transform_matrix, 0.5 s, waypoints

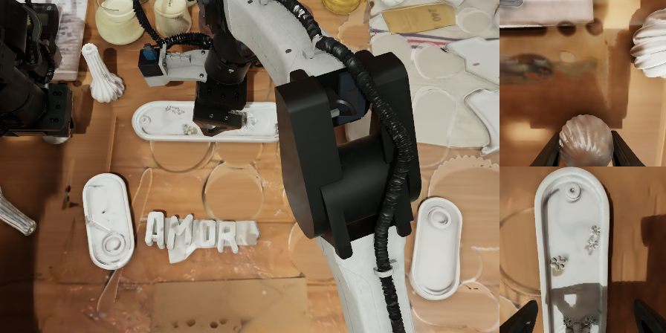R 454 1 38, 4 29 -96, 100 -1 4, 91. L 421 240 23, 25 0 -97, 0 -100 0, 46. Camera 43 -66 625, 46 1 -89, 1 -100 0
right matrix: -0.003 0.999 0.036 0.454 0.957 -0.007 0.288 0.001 0.288 0.036 -0.957 0.038; gripper: 0.091
left matrix: 0.968 0.000 0.250 0.421 -0.001 -1.000 0.002 0.240 0.250 -0.002 -0.968 0.023; gripper: 0.046

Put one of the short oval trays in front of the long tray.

right matrix: 0.342 0.939 0.035 0.405 0.914 -0.341 0.219 -0.061 0.217 -0.043 -0.975 0.079
left matrix: 0.968 0.000 0.251 0.421 -0.002 -1.000 0.007 0.239 0.251 -0.007 -0.968 0.065; gripper: 0.030
